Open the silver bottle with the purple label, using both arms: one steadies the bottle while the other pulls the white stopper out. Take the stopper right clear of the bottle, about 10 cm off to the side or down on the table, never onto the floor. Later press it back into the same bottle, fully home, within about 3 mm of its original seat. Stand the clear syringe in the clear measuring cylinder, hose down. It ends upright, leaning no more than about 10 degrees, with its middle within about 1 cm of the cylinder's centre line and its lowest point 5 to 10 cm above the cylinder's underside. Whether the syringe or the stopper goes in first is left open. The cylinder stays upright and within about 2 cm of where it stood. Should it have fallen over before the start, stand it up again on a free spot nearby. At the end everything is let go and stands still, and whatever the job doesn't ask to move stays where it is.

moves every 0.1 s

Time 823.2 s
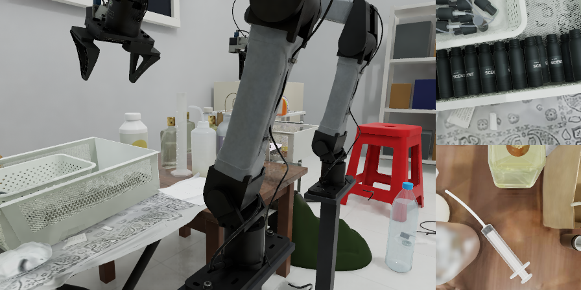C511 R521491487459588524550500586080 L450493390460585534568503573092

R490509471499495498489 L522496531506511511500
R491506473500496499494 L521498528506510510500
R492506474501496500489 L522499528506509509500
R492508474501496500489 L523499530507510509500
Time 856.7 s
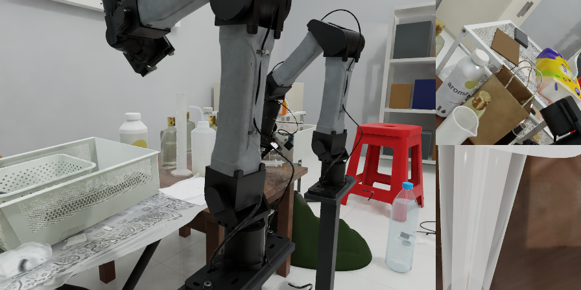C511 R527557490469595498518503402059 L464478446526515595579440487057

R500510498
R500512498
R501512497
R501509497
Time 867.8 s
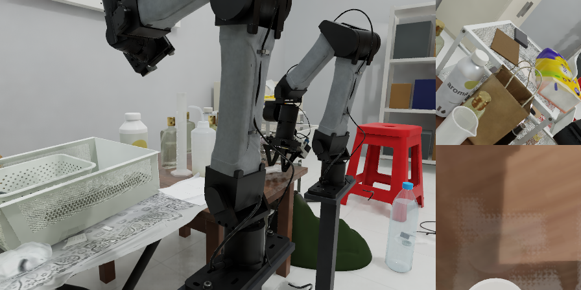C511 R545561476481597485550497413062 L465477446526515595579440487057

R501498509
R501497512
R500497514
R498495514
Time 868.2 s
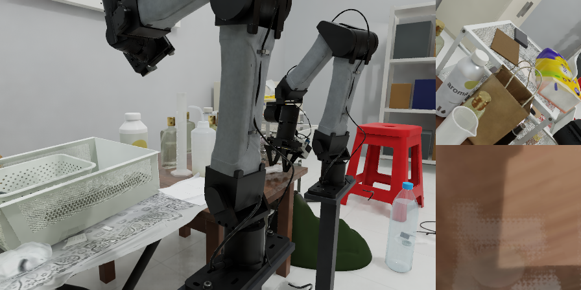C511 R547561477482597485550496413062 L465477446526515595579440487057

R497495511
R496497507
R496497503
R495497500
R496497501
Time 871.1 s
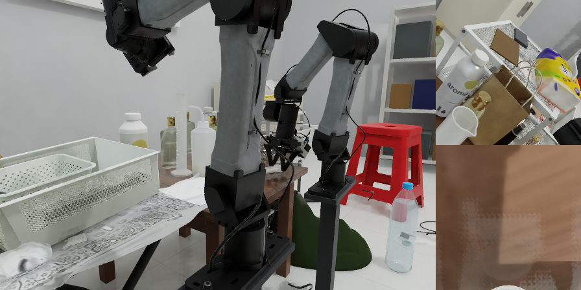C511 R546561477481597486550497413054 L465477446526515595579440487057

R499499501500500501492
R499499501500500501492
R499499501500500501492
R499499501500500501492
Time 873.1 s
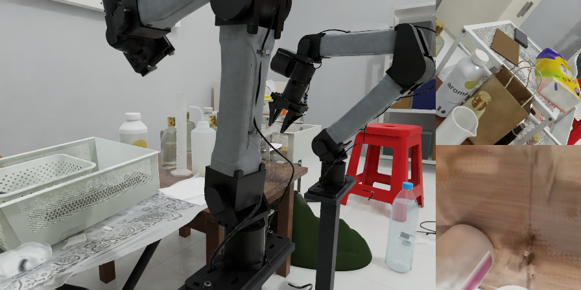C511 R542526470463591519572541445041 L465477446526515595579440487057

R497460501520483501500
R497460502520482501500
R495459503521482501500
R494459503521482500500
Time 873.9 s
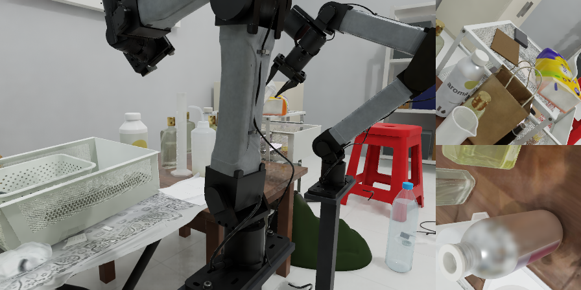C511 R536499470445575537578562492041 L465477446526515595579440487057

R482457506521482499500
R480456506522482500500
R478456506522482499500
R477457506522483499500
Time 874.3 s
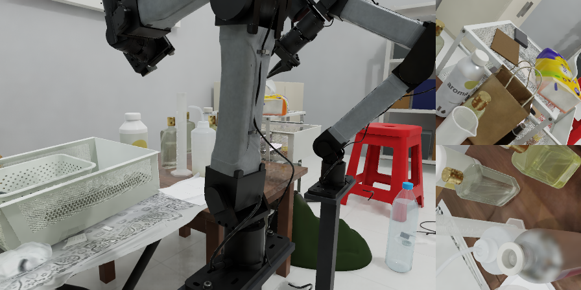C511 R529483471434564540575563522041 L465477446526515595579440487057

R474457506523483499500
R472458506523483499500
R469459505523483499500
R467459504523483499500
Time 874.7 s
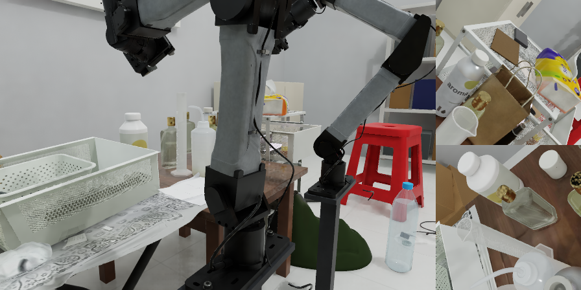C511 R519469472426553540567557548041 L465477446526515595579440487057

R464461503523483498500
R462462502523483499500
R458464501524483499500
R455467500524482499500
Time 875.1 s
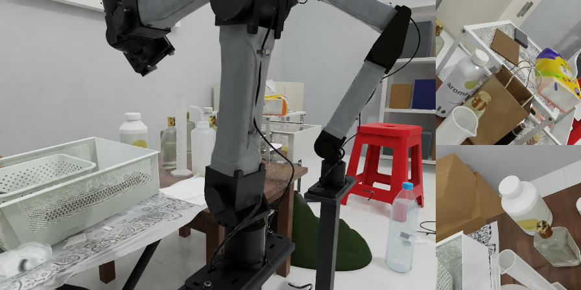C511 R505457473418544537556545570041 L465477446526515595579440487057

R456472499522484499500
R458475499521485499500
R464481497517487499500
R463484497517487499500
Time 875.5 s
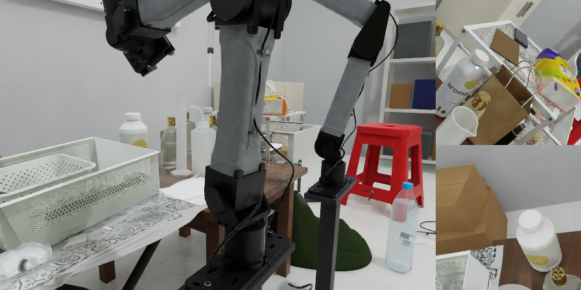C511 R493450474414538535548531582041 L465477446526515595579440487057

R461484497517487500500
R460485497517487500500
R463490496515489499500
R469493496513491499500
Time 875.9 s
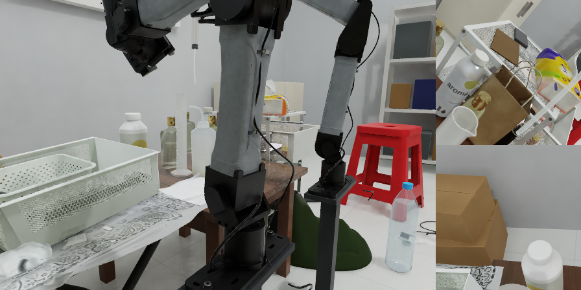C511 R480446475410532531538517591041 L465477446526515595579440487057

R474494496511492500500
R479494496509493500500
R482495496507494500500
R483496496506494500500
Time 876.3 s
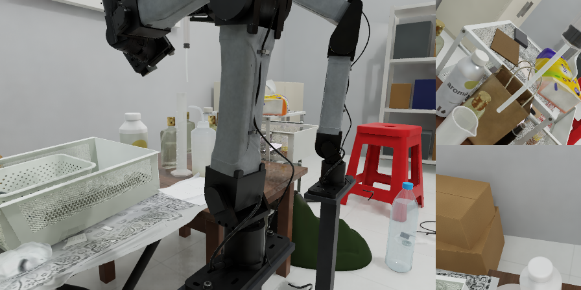C511 R475445475409529529533510594041 L465477446526515595579440487057

R485497496505495500500
R485497496505495500500
R486497495504496500500
R491498496503497500500
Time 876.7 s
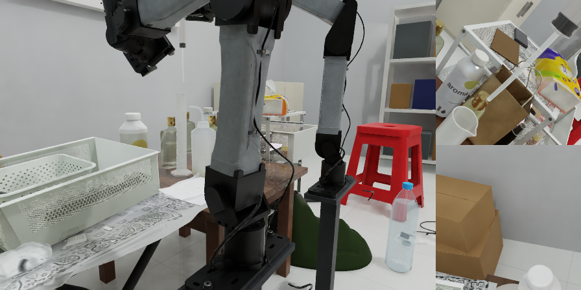C511 R472444475408529528531506595041 L465477446526515595579440487057

R495500497
R497500497
R497501497
R497502497
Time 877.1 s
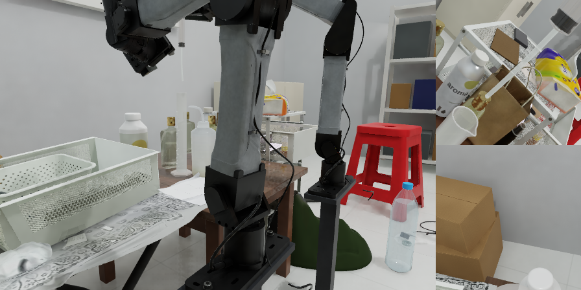C511 R471444475408528528531506595041 L465477446526515595579440487057

R497502497
R497502497
R497502497
R497502497
R497502497
R497502497
R498502498
R498502498
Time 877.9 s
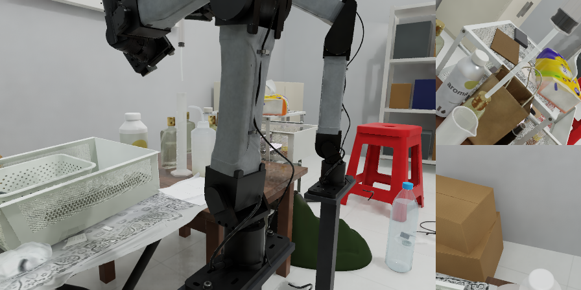C511 R471444474408528528530505595041 L465477446526515595579440487057

R498502499
R498502500
R498502500
R498502500
R499502500
R498502500
R498502500
R498502500
R499502500
R499517500499501499500
R500531499
R503538499499502498500
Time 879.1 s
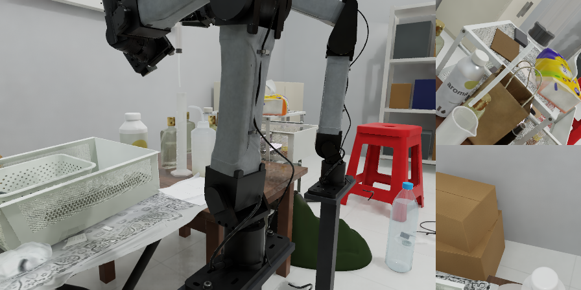C511 R469451474408528526529505596041 L465477446526515595579440487057

R506530499
R508525502
R509528505
R508533507
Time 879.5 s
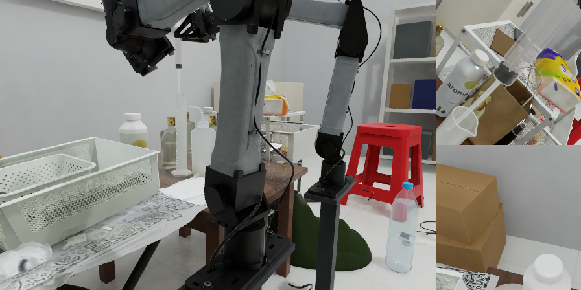C511 R469461473407527526528505596041 L465477446526515595579440487057

R507533507
R507525507
R508519507
R508513506
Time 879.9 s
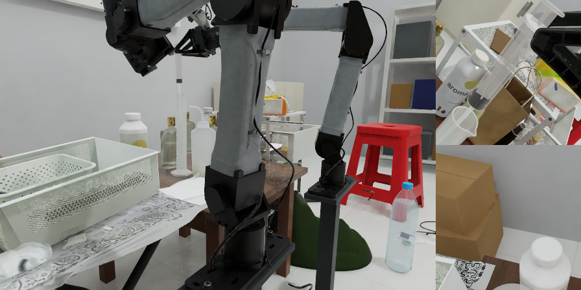C511 R469470475408529527529505595041 L465477446526515595579440487057

R508511505
R507510505
R507508505
R507507504
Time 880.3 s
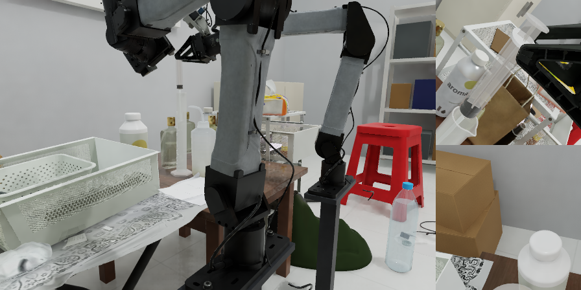C511 R469475475408529527530505595041 L465477446526515595579440487057

R507504504
R505498502
R503493500500500501500
R503493501
R503492501
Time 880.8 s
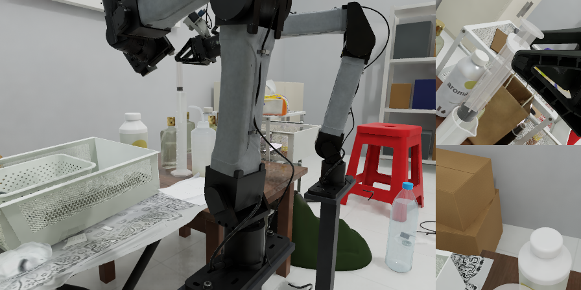C511 R469476475408529527529505595041 L465477446526515595579440487057

R503492502
R504492502
R504492502
R503492502
R503492502
R503492502
R504492502
R504492502
R503492502
R503492502
R503492502
R505493502
R506494503
R506496503
R506499503
R505503502
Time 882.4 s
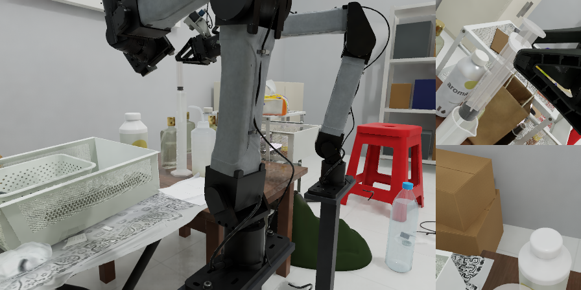C511 R469475475408528526529505596041 L465477446526515595579440487057

R504508502
R504515501
R504519501
R504526500
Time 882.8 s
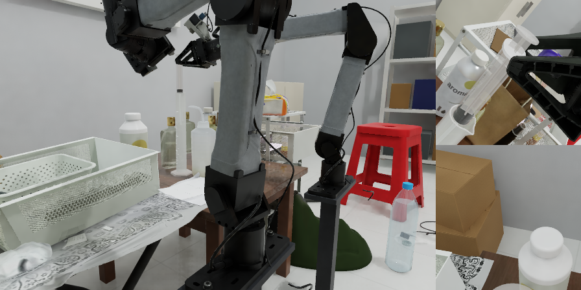C511 R469478475407527526529505596041 L465477446526515595579440487057

R504532499501500500500
R504538498
R504539497501501498500
R504528498
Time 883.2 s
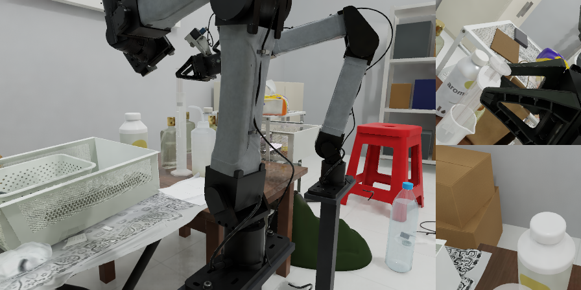C511 R469488475407527526529505596041 L465477446526515595579440487057

R504523497
R503519497
R504521498501501499500
R504520499
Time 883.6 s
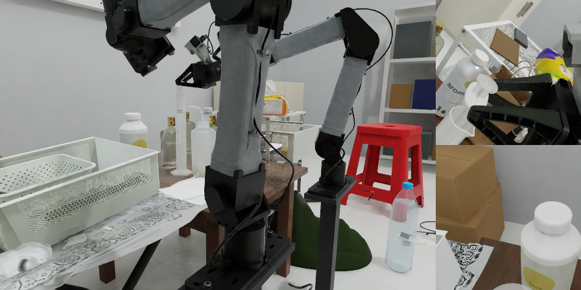C511 R469492474407526526528504596041 L465477446526515595579440487057

R504517499
R504516500
R503516500
R503516501
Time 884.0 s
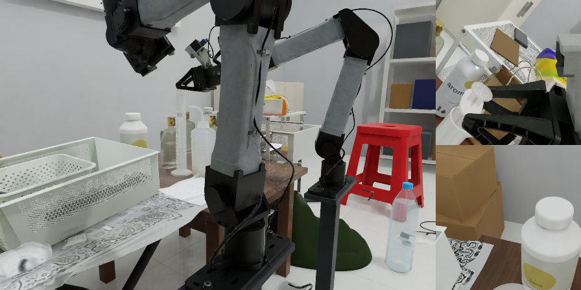C511 R469495474407525526527504596041 L465477446526515595579440487057

R503518501
R503517501501502498500
R503516501501502497500
R503514501500502497500
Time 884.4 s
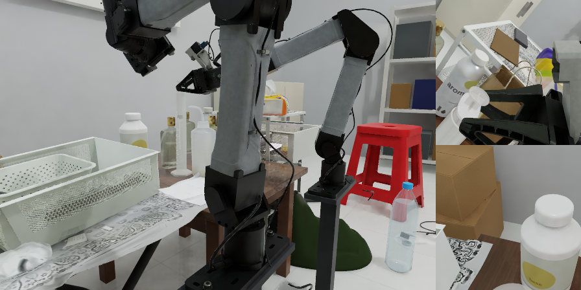C511 R469497474407525526527503596041 L465477446526515595579440487057

R502512501500502498500
R502512501500502498500
R502512501500502497500
R503513501500502497500
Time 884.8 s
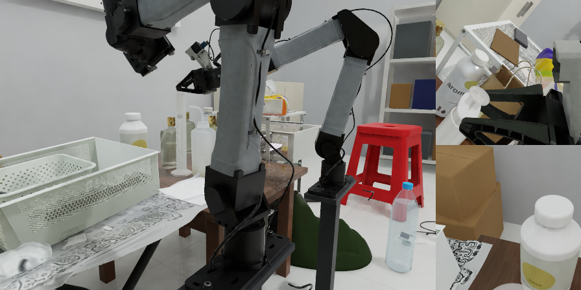C511 R469497474407524526527503596041 L465477446526515595579440487057

R502512501500502497500
R502513501500502497500
R502512501500502497500
R503513501500502497500
R502512501500502497500
R502513501500502497500
R502513501500502497500
R504516500499502497500
R506520500499502498500
R506519500499502498500
R505515501499502498500
R504509501500502498533
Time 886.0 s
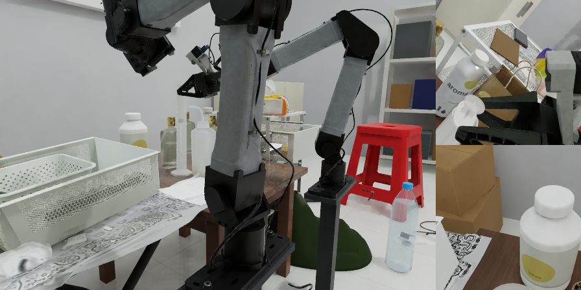C511 R470500474407526526527503596048 L465477446526515595579440487057

R504508501500502499533
R504508501500502499518
R504508501
R504509501
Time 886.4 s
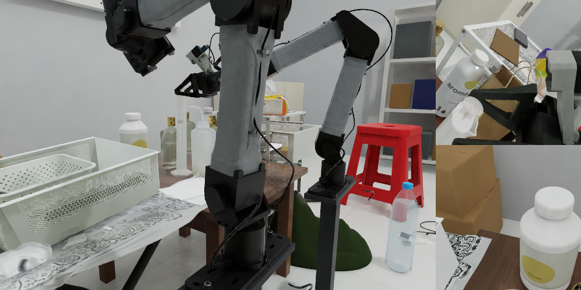C511 R470499474407525526527503596073 L465477446526515595579440487057

R504509501
R517503497
R530497494
R527496494
R527494495
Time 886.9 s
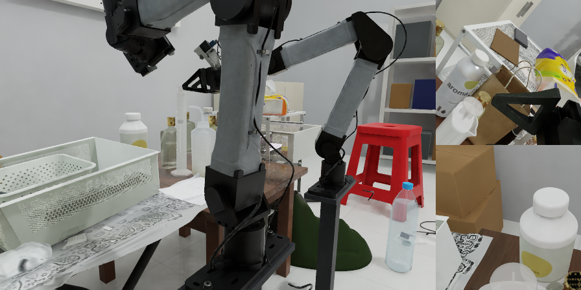C511 R475496472406524526527503596073 L465477446526515595579440487057

R526504495499502497500
R527508495499502496500
R523505496
R520507497
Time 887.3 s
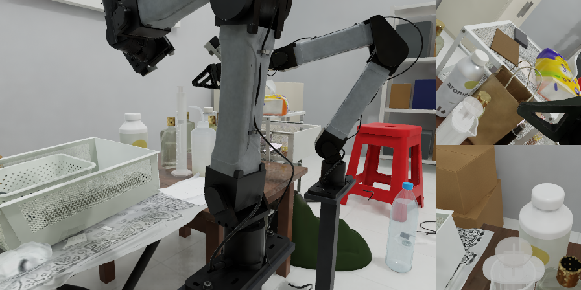C511 R483493470406524526527503596073 L465477446526515595579440487057

R517511498499502498500
R514511499499502497500
R513512500499502497500
R512511500499502497500
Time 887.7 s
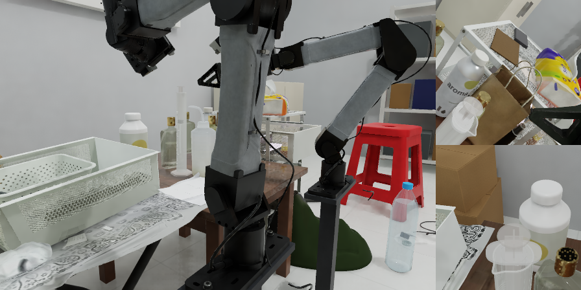C511 R487493468406524526527503596073 L465477446526515595579440487057

R512511500499502498500
R510511500499502497500
R506513501499502497500
R503514502499502497500
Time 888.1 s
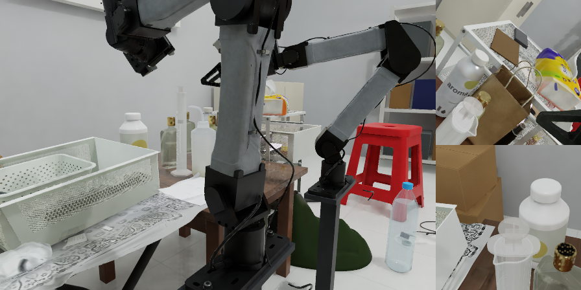C511 R489492468406524526527503596073 L465477446526515595579440487057

R502514502499502497500
R502514502499502497500
R503513502499502497500
R503514502499502497500
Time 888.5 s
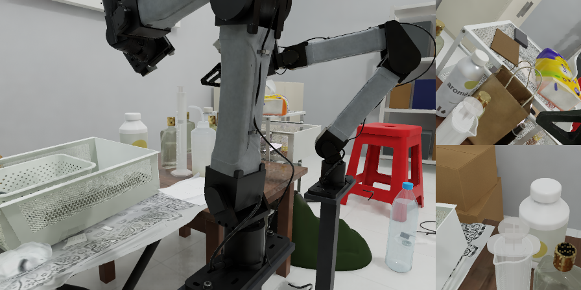C511 R489492468406524526527503596073 L465477446526515595579440487057

R502513502499502497500
R502513502499502497500
R503513503499502497500
R502513502499502497500
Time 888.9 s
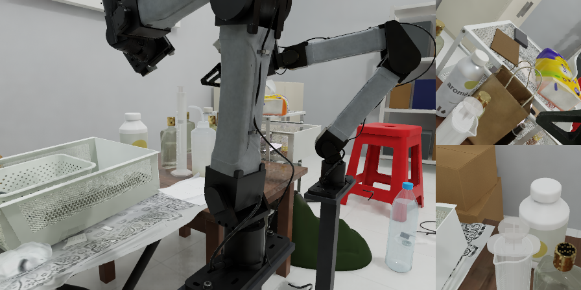C511 R489492468406524526527503596073 L465477446526515595579440487057

R502513502499502497500
R503513502499502497500
R503513502499502497500
R502513503499502497500
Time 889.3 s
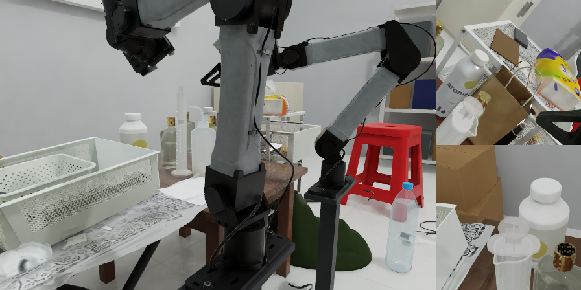C511 R489492468406524526527503596073 L465477446526515595579440487057

R502513502499502497500
R502513502499502497500
R503513502499502497500
R503513502499502497500
R502513502499502497500
R502513502499502497500
R503513503499502497500
R502513503499502497500
R502513502499502497500
R502513502499502497500
R503513503499502497500
done
